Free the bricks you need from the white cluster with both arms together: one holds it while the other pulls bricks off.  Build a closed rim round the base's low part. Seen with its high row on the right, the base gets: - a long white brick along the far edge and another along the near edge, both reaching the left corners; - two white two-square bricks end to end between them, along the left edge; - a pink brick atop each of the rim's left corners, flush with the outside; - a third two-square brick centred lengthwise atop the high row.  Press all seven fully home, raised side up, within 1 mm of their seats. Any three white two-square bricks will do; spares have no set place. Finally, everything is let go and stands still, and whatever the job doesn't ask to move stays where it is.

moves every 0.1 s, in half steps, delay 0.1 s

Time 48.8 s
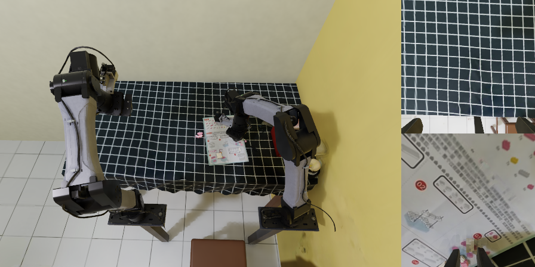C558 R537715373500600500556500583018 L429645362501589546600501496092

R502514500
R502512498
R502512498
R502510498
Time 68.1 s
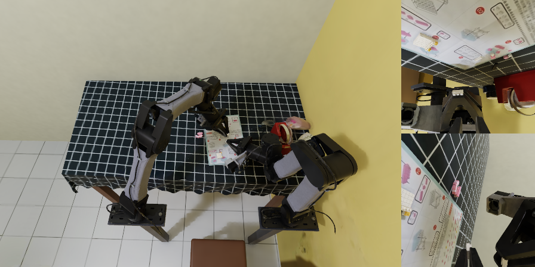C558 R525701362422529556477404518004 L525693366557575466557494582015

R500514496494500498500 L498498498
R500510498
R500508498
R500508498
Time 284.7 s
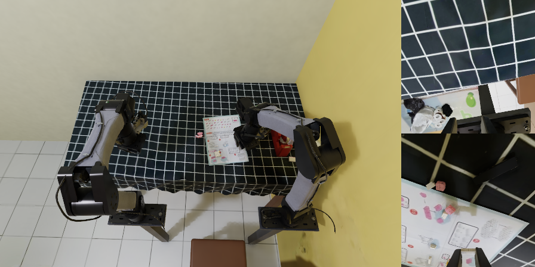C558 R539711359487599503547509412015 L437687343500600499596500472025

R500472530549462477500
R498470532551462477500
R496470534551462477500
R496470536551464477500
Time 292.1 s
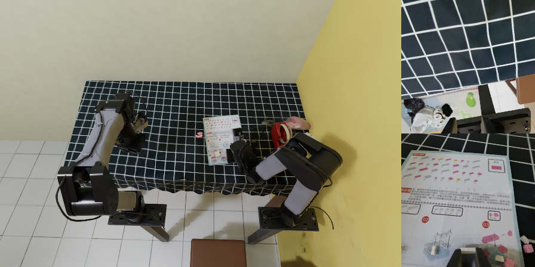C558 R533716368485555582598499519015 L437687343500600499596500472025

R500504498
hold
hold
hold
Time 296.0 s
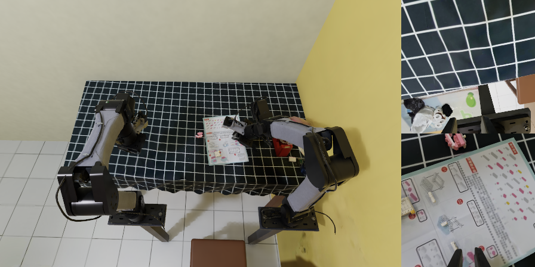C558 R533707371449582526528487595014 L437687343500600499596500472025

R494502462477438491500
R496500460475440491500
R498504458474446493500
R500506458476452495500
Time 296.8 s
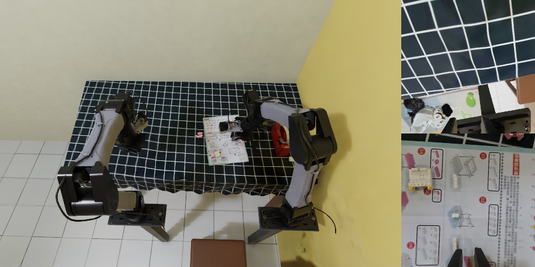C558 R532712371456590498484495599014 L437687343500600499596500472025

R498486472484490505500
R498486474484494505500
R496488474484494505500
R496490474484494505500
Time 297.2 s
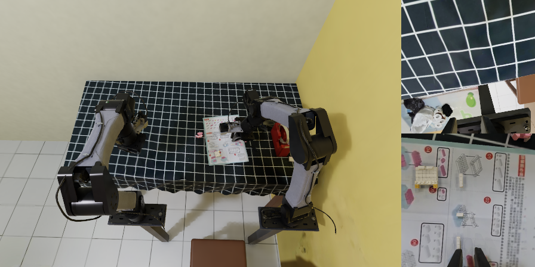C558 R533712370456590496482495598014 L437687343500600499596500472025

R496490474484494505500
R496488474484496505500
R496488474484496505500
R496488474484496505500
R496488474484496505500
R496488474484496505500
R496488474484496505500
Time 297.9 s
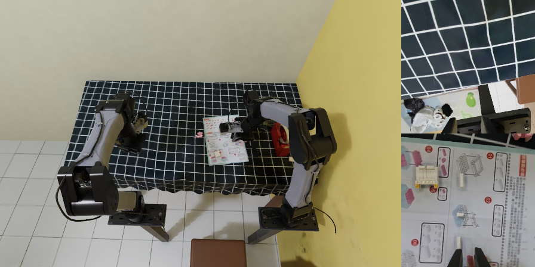C558 R533712370456590496481495598014 L437687343500600499596500472025

R496490474486496505500
R497494476486496503500
R499498478488498501500
R501498482490498501500
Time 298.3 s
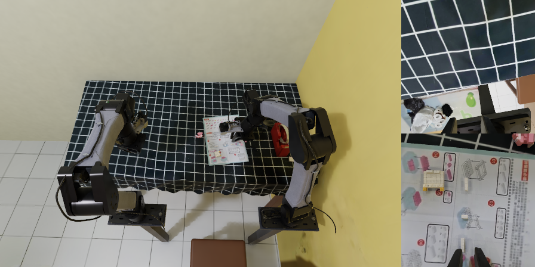C558 R532711369455589493480498598014 L437687343500600499596500472025

R501498484492498502500
R501498484492500502500
R501498486492500502500
R501498486492500502500
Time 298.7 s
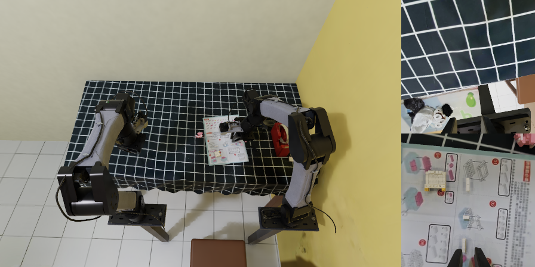C558 R532710368455589492480498598014 L437687343500600499596500472025

R501498486492500502500
R501498486492500502500
R501498486492500502500
R501498488494500500500
R502498492
R502498496
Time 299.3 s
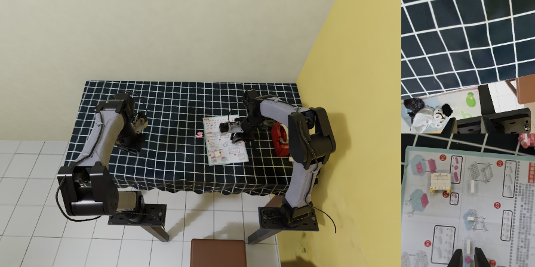C558 R532710367455589490480501598014 L437687343500600499596500472025

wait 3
R502506500
R502512500
R502516502
R504522502
R504524502502502500500
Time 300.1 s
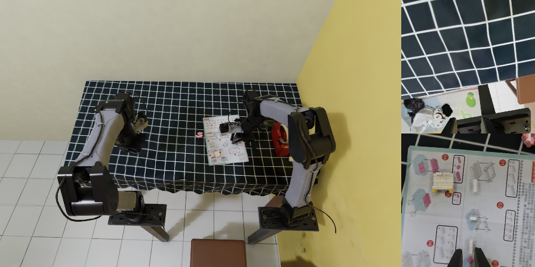C558 R532711367455589488480502598014 L437687343500600499596500472025

R504524502
R504524502
R504526500
R502526500
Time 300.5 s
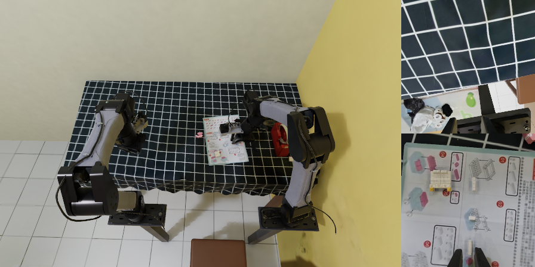C558 R532712367455589489480502598014 L437687343500600499596500472025

R502524498
R502522498
R502520496
R502520496
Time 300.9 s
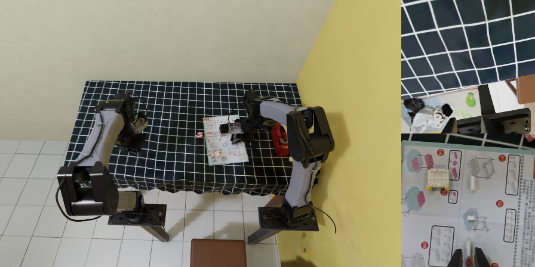C558 R532713367455589489480502598014 L437687343500600499596500472025

R502518496
R502518496
R502518496
R502518496
R502518496
R502516498
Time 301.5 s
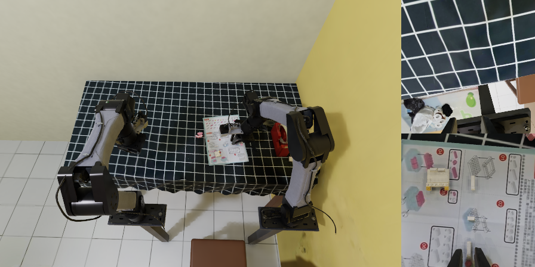C558 R532714367455589489480502598014 L437687343500600499596500472025

R502510500
R502504502
hold
hold
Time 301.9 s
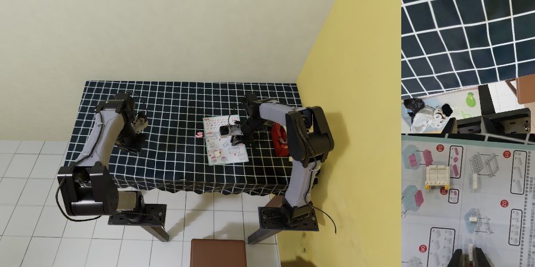C558 R532715367455589490480501598014 L437687343500600499596500472025

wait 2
R500502500
R500504500
R500504502
R500506502
R500506502
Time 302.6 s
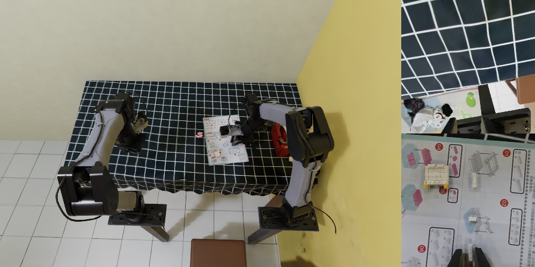C558 R533715367455589490480501598014 L437687343500600499596500472025

R500508502
R500506500
R500508500
R500506500
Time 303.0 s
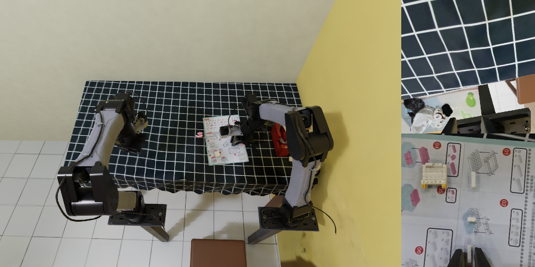C558 R532716367455589490480501598014 L437687343500600499596500472025

R500504500
hold
hold
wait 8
R500500500500500500491
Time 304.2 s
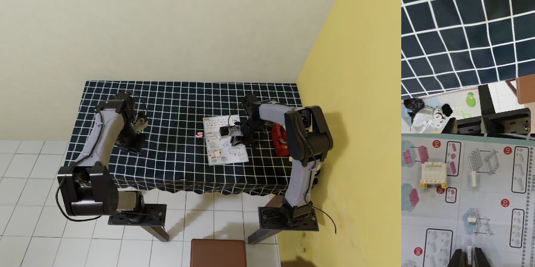C558 R532717367455589490480501598014 L437687343500600499596500472025

R500498500500500500491
hold
hold
hold
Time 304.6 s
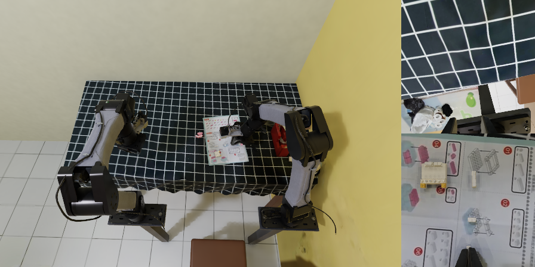C558 R532717367455589490480501598003 L437687343500600499596500472025

hold
R500464500
R500430500
R479424481
R456422467
R460434466
R451454455
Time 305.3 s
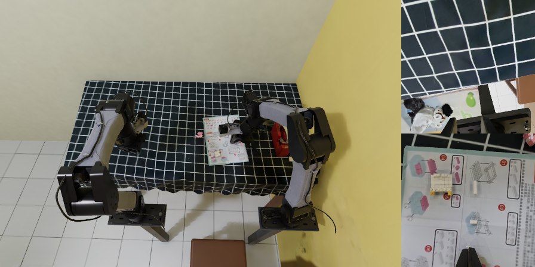C558 R530711366455588490480501598002 L437687343500600499596500472025

R457474449
R459482450
R466478470
R471476488508506502500
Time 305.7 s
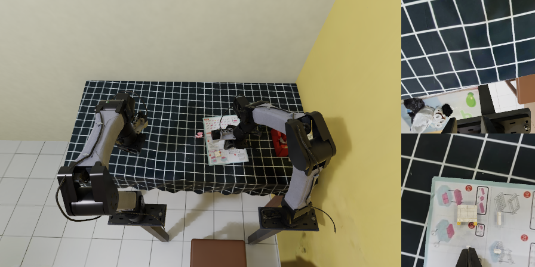C558 R523710357456588485479506598002 L437687343500600499596500472025

R474480496510506503500
R474482495510504503500
R474482493510502503500
R478480497512502503500
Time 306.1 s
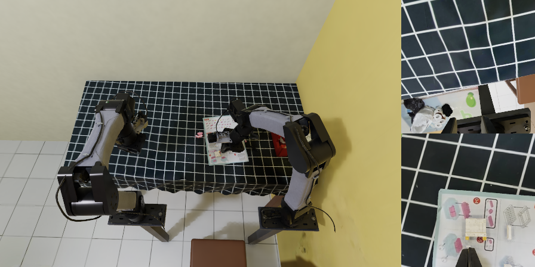C558 R520711354456588485480507598002 L437687343500600499596500472025

R478478499512502503500
R480478499512502503500
R478478499512502503500
R482478501512502503500
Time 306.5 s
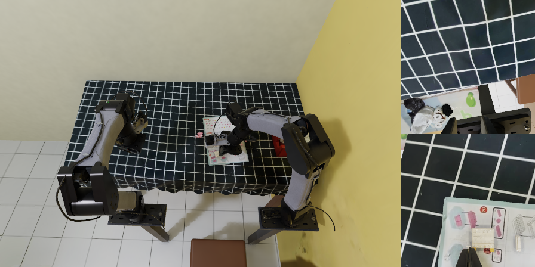C558 R518712352456588484480507598002 L437687343500600499596500472025

R486476505512502503500
R491474510512502503500
R493472510512502501500
R493472510512502501500
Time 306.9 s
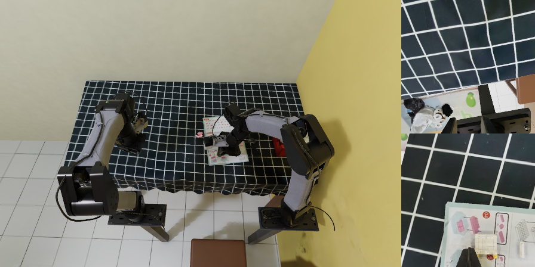C558 R517713351456588484480507598001 L437687343500600499596500472025

R493472510512502501500
R493472510512502503500
R492472508512500503500
R492472508512500503500
R494474508512500503500
R494474508512500503500
R492472508512500503500
R492472508512500503500
R492472508512500503500
R494472508512500503500
R492472508512500503500
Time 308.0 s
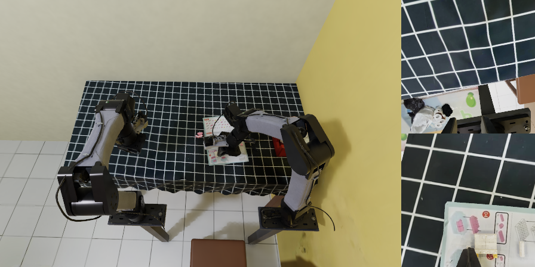C558 R517712351456588485481507598001 L437687343500600499596500472025

R494476508510500501500
R496486506508502500500
R496486506508502500500
R496486506508502500500
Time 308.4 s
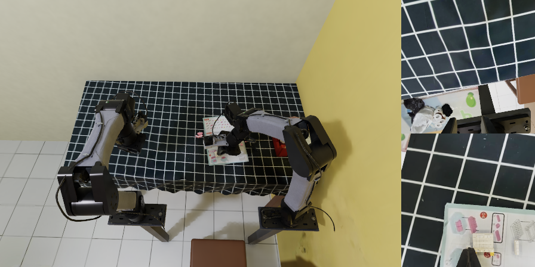C558 R517711351455588486481505598001 L437687343500600499596500472025

R496486506508500500500
R496486506508500500500
R496486506508500500500
R496486506508500500500
R496486506508500500500
R496486506506500500500
R496486504
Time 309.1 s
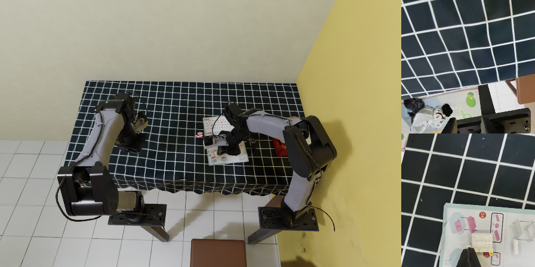C558 R516711352455588488481504598001 L437687343500600499596500472025

R498490504
R498492504
R498494504
R498498504
R496502504
R494506504
R494510502
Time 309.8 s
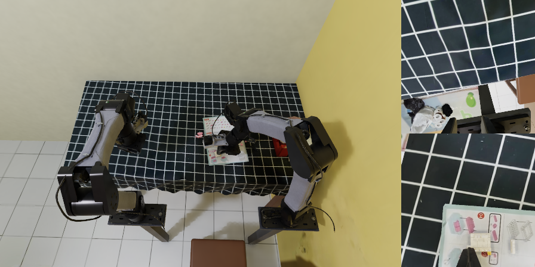C558 R516710352455588489481503598001 L437687343500600499596500472025

R494512502
R496514500
R496514502
R498516500
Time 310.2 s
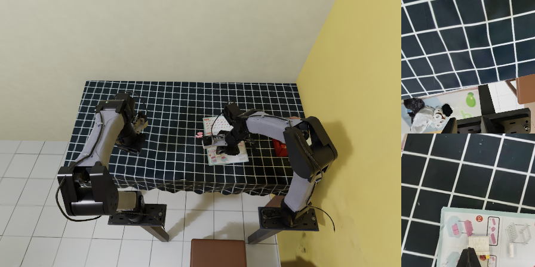C558 R515710352454588489481502598001 L437687343500600499596500472025

R500516500
R500518500
R500516500
R500516500
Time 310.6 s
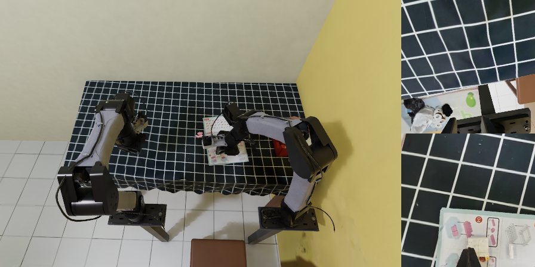C558 R515711352454588490481501598001 L437687343500600499596500472025

R502516500
R502516498
R502516498
R502516498
R502516498
R502516498
R502516498
R500514498
R500514498
R500514498
R500512498
R500512498
R500512498
R500512498
R500512498
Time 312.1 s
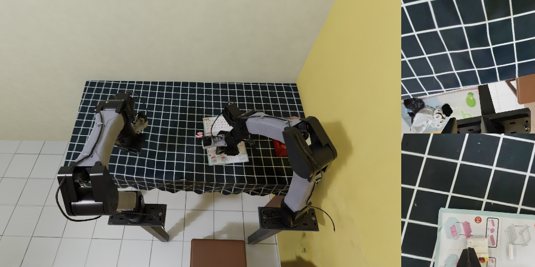C558 R515711353454588490481501598001 L437687343500600499596500472025

R500510498
R500504500
hold
hold
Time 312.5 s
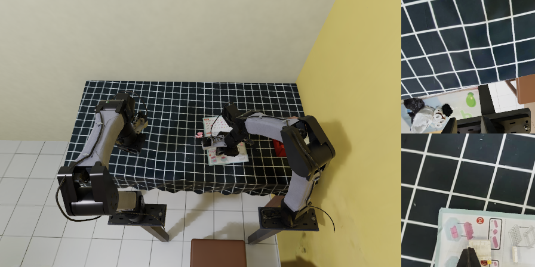C558 R515713352455589489481502598001 L437687343500600499596500472025

hold
R500504502
R500506502
R500508502
R500510502
R500510500
R500510500
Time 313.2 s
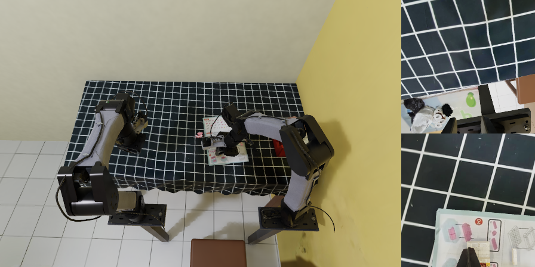C558 R515714353455588489481502598001 L437687343500600499596500472025

R500510500
R500508500
R500508500500500500505
R502506498500500500505
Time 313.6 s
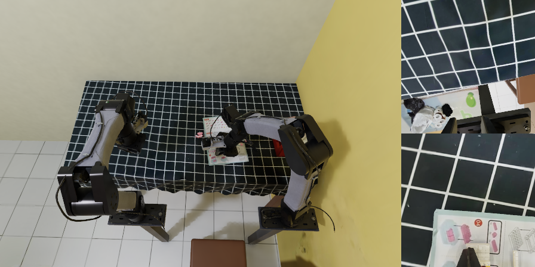C558 R515715353455588489481502598000 L437687343500600499596500472025

R502506498
R502506498
R502506498
R502506498
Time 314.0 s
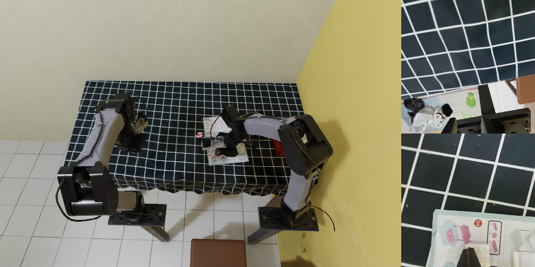C558 R515715353454588490481502598001 L437687343500600499596500472025

R502506498
R502504498
R502504498
R502504498
R502504498
R502504498
R502504498
R502504498
R502504498
R502504498
R508508494498500496500
R517512489494502492500
R517510489494502492500
R521514487495502490500
R525516485495502488500
R525516487495502488500
R523514487495502488500
R521514487495502490500
R517512491496502492500
R512510493496500494500
R506508496498500496500
R504506498
R504506496
R506506496
R506506496
R506506496
R506506496
R506506496
R506506496
R506506496
R506506496
R506506496
R494492504502500502500
R483478509505498510500
R486454507504498508500
R486428507504498508500
R488400505504498508500
R492374502506498508500
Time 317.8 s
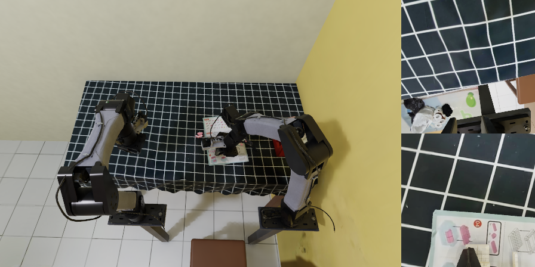C558 R514714353454588490481502598001 L437687343500600499596500472025

R496386496506500508500
R503410488504500506500
R505442484500500502500
R505460488498500500500
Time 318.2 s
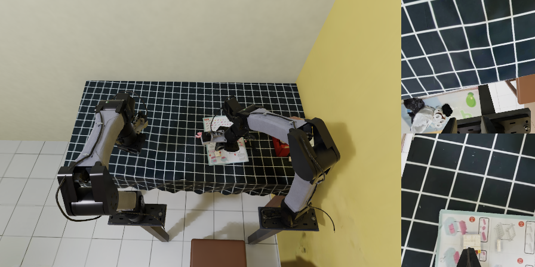C558 R514705353453588491481500598001 L437687343500600499596500472025

R504464492
R502470496502500500500
R504474496
R504474496
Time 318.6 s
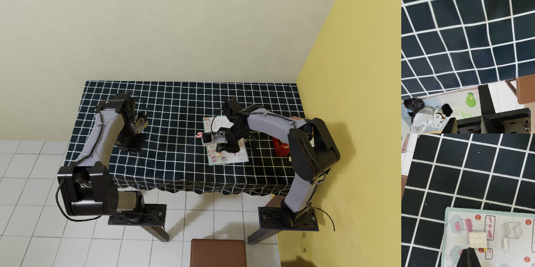C558 R515705352455588489481502598001 L437687343500600499596500472025

R504474496
R502474496
R502474496
R502474496
R502474498
R502474498
R500476498
R500478500
R500480500
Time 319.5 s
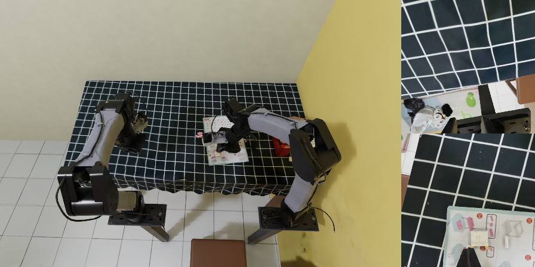C558 R515704352455589489481503598001 L437687343500600499596500472025

R500480500
R500480502
R500480502
R500478502
R500480502
R500480502
R500478502
R500478502
R500480502
R500480502
R500478502
R500478502
R500480502
R500480502
R500480502
R500480502
R500480502
R498482502
R498488502
R498492502
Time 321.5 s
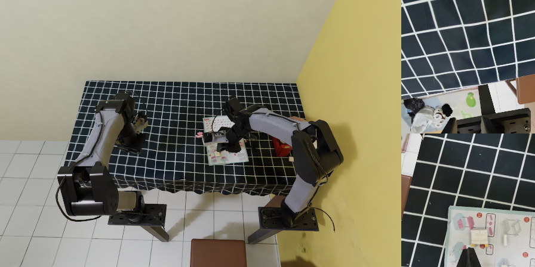C558 R516703351454588490481501598001 L437687343500600499596500472025

R498494504
R498494504
R498494504
R498494506
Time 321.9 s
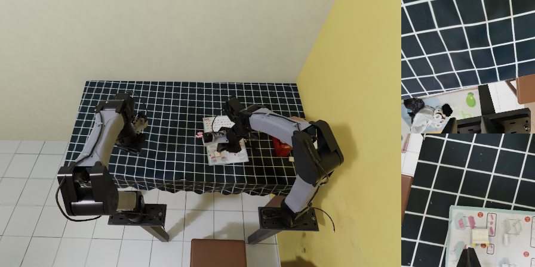C558 R516703351455589490481502598001 L437687343500600499596500472025

R498494506
R498494506
R498494506
R498494506
R496504506
R496514506
R496522508
R496528508
R496532506
R498538504
R498542502
R498544502
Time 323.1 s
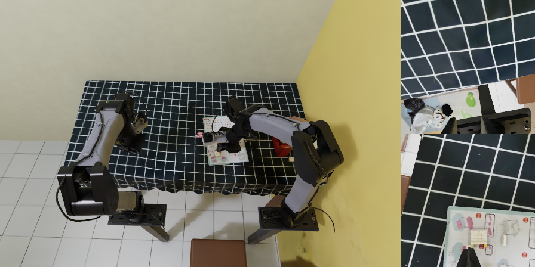C558 R515703352454588491481500598001 L437687343500600499596500472025

R498544502
R498544502
R498544502
R498540500
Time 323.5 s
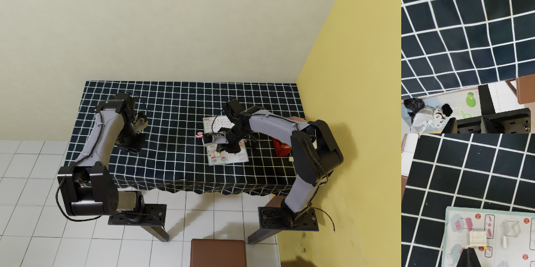C558 R515704352454588491481500598001 L437687343500600499596500472025

R500538500
R500536500
R500536498
R500536498494500496500
R500536498494500496500
R500536498
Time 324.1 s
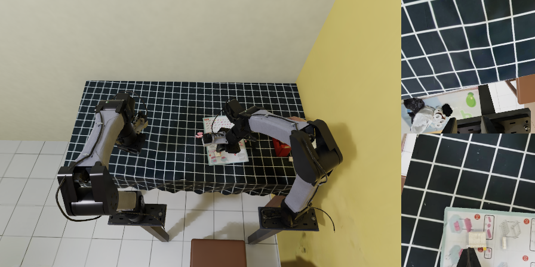C558 R515705352454588491481500598001 L437687343500600499596500472025

R500532498
R500532498
R500526500
R498520500
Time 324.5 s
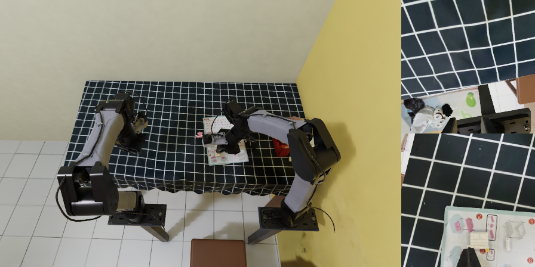C558 R515707352455589490481501598001 L437687343500600499596500472025

R498520500
R498520500
R498520500
R498520500
R498518500
R500512498
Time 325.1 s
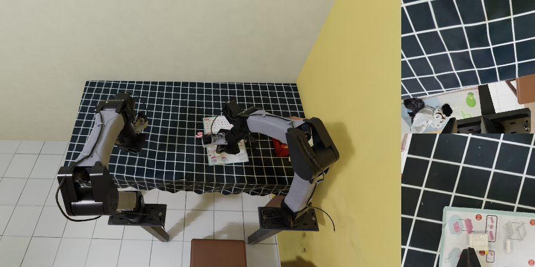C558 R515708352455589490481502598001 L437687343500600499596500472025

R500506498
R500504498
R500504496
R500504496
